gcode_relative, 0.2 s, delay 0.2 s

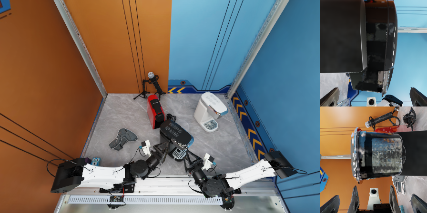R 111 -83 199, 88 47 0, -1 2 -100, 94. L 155 19 204, 73 -68 0, 0 0 100, 94. Camera -123 45 896, 63 1 -78, 1 -100 -1

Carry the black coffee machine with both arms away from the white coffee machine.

T1 G91 G1 X0.0 Y-0.3 Z-1.0 A0.0 B0.0 C0.0 S94.8
T2 G91 G1 X0.0 Y0.0 Z0.0 A0.0 B0.0 C0.4 S94.8
